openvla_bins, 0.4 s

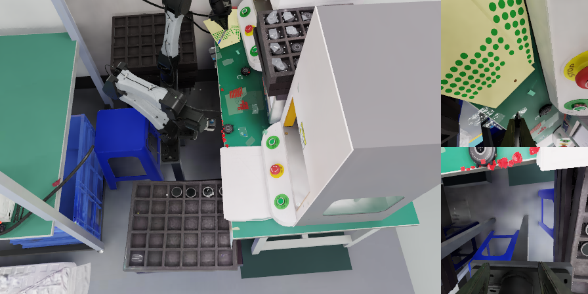R -114 -61 1434, 20 30 93, 0 95 -30, 53. L 26 -571 1701, 34 65 68, 88 2 -47, 7. Camera 1353, 0 -44 -90

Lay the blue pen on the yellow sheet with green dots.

128 128 128 128 128 128 146 128 128 128 130 127 127 0
